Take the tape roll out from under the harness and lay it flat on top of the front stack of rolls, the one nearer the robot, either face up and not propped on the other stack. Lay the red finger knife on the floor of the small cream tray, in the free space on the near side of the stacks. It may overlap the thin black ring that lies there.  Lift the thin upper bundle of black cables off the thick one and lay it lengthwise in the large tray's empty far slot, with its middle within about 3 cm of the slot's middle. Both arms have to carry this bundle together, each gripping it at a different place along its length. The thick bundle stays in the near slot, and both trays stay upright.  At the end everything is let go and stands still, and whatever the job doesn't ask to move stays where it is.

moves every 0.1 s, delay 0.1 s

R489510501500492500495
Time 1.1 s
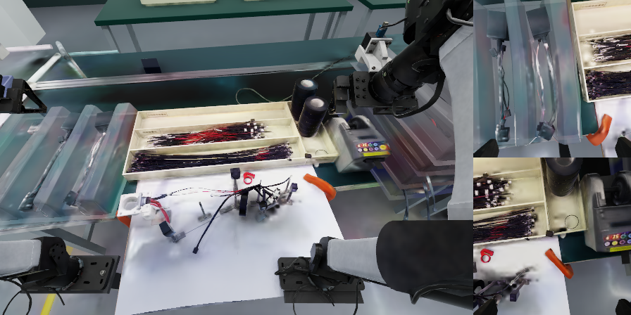C554 R564576333499590544600501499095 L385574334500589545600500499095

R477520503500485501495
R476520503501484501500
R472517505503481501494
R470516507506479501494
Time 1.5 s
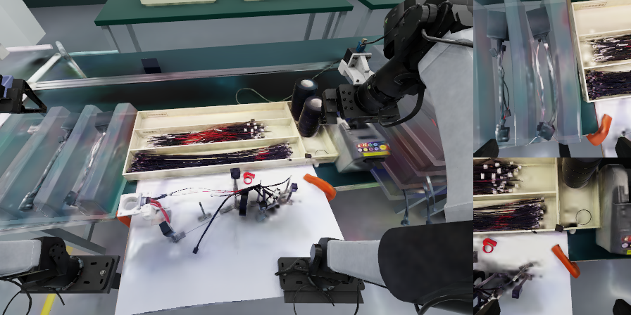C554 R558584333493592539599502511087 L385574334500589545600500499095

R473512507506481502500
R471515507505479502495
R469516509506478502495
R471515507505480502500
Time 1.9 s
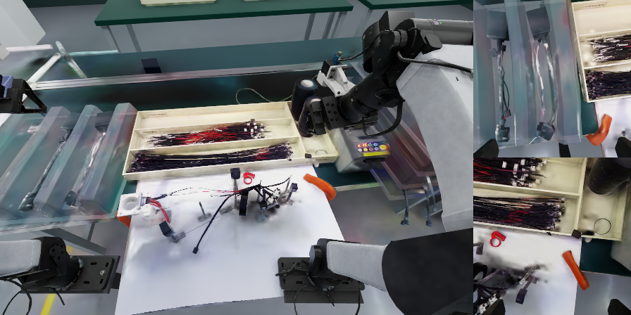C554 R550591334485591538595504530080 L385574334500589545600500499095

R469516506505479503494
R468516508506478503494
R472514506505481503500
R470516506505479503494
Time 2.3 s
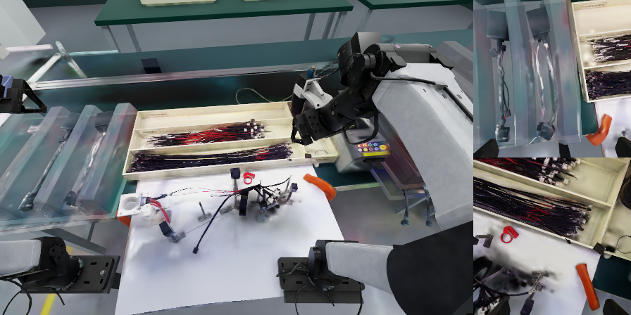C554 R541598335476591534588505548075 L385574334500589545600500499095

R467519508505477503494
R471518506504480503500
R469521507503479503495
R467521507503478503495
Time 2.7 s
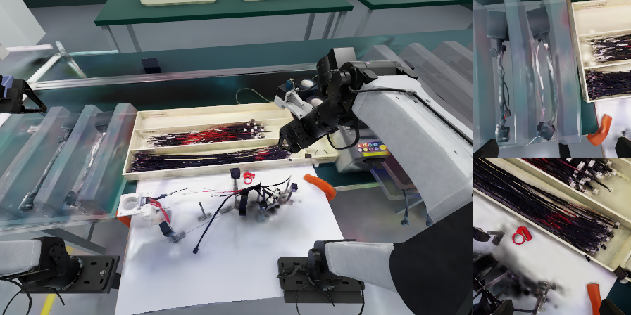C554 R534604336469590531577505563067 L385574334500589545600500499095

R470518506503480503500
R469521505502479504494
R468522505503478504494
R471519504503480504500
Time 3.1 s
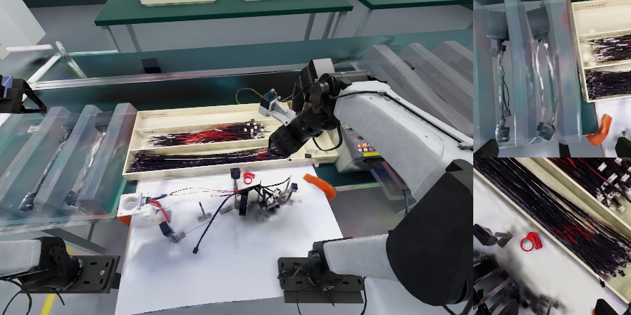C554 R525611338462589524563506577059 L385574334500589545600500499095

R470523502502480504495
R471526502503481504495
R470530501502480504500
R477521500502485503500
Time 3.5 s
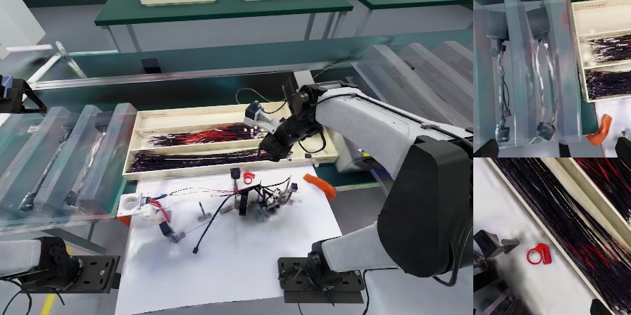C554 R517620338458589517548507587055 L385574334500589545600500499095

R484517500502490503500
R487515499503493504500
R488519497501494504500
R489519496500494503500
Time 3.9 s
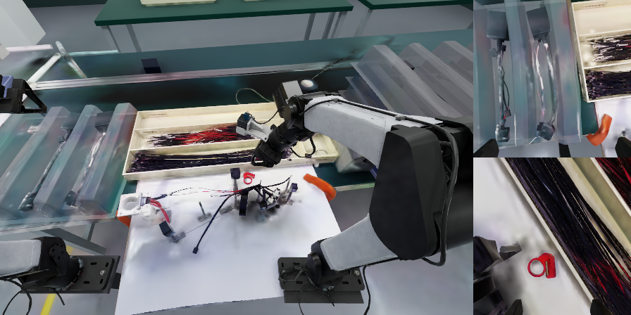C554 R514626338456589515542505591055 L385574334500589545600500499095

R489515498500494503500
R490512498501495503500
R491511498500495503500
R492511496500496503500
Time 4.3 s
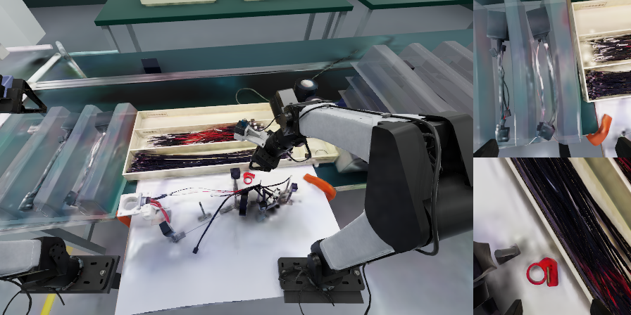C554 R513630338455588515540505592055 L385574334500589545600500499095

R492510496499496503500
R491510495499496503500
R492508496499496503500
R493506496499496502500
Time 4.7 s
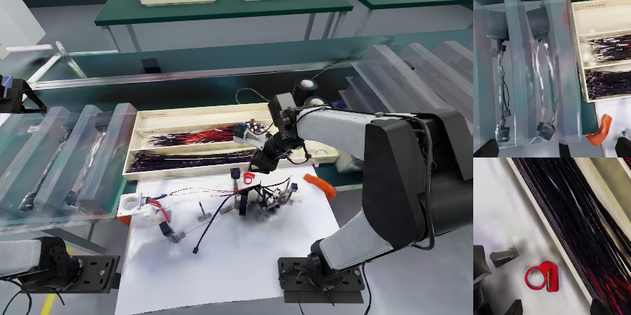C554 R512633339455588514539505592055 L385574334500589545600500499095

R494503495499497502500
R494502495499497502500
R494502495499497502500
R495502495499497502500
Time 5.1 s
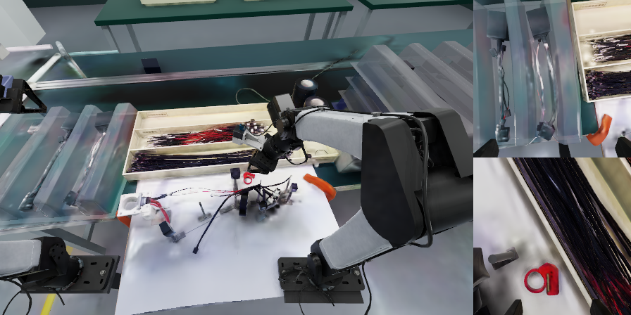C554 R512633339455588514538504592055 L385574334500589545600500499095

R496502495499498502500
R497502497
R498501498
hold
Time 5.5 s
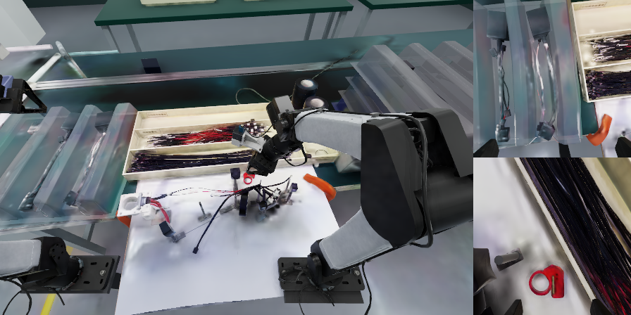C554 R511634337453587513536506593055 L385574334500589545600500499095

hold
hold
hold
R499512499
R498521498
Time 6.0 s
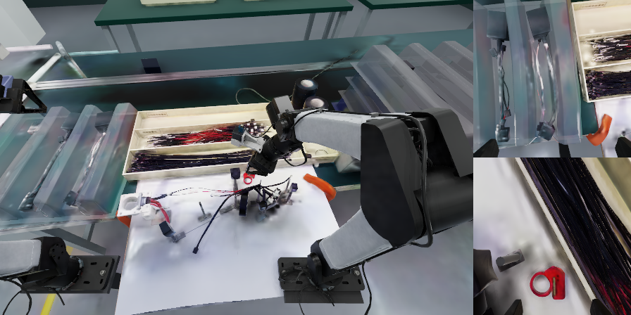C554 R511634337453587513536506593055 L385574334500589545600500499095

R497524498
R497521501
R497514505
R498512505
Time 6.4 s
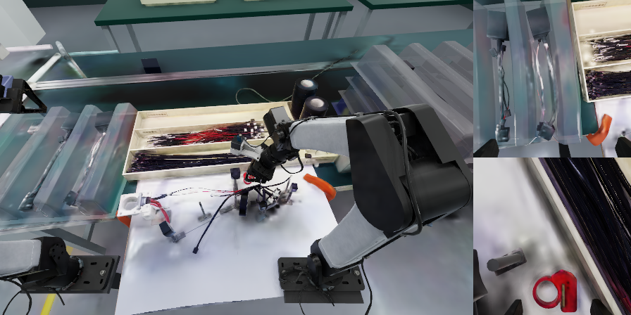C554 R510642335453588511534507594055 L385574334500589545600500499095

R499510504
R499509504
R499505505
R500504505
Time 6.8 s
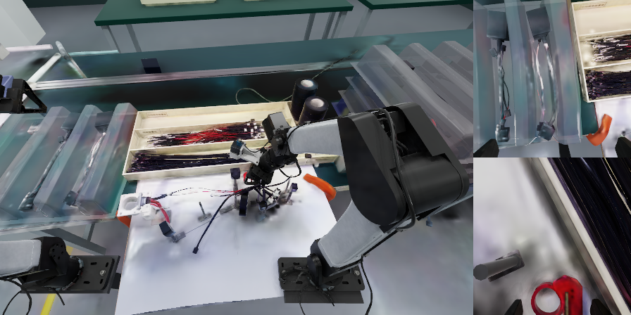C554 R509646334452587510534508594055 L385574334500589545600500499095

R501504504
R502505502
R502505501
R502503501
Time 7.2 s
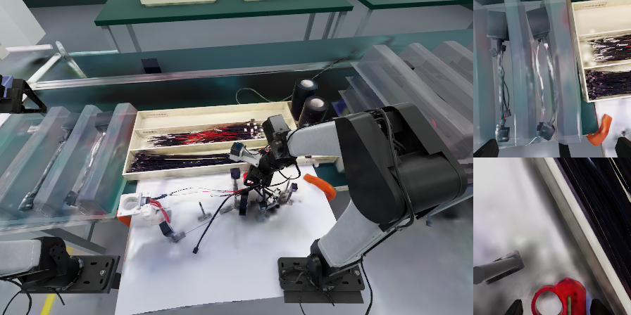C554 R509647334452587511534507594055 L385574334500589545600500499095

R502501502
R502500502
R502501502
R502501501
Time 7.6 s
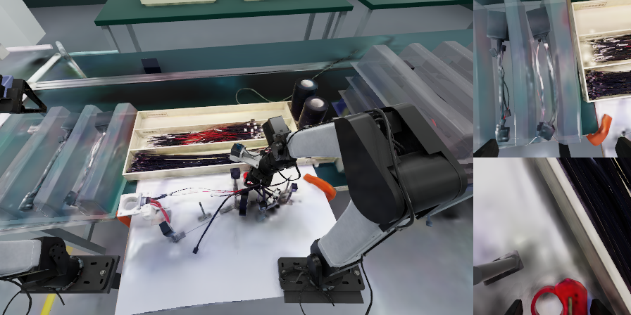C554 R509648334452587512534506594055 L385574334500589545600500499095

R502500501
R502500501
R502500501
R502500501
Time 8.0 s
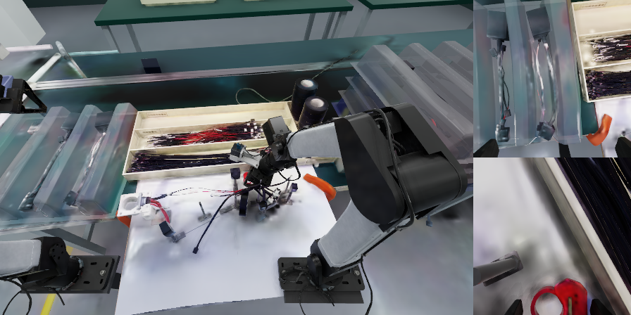C554 R509648334452587512535506594055 L385574334500589545600500499095

R502500501
R502501501
R502500501
R502500501
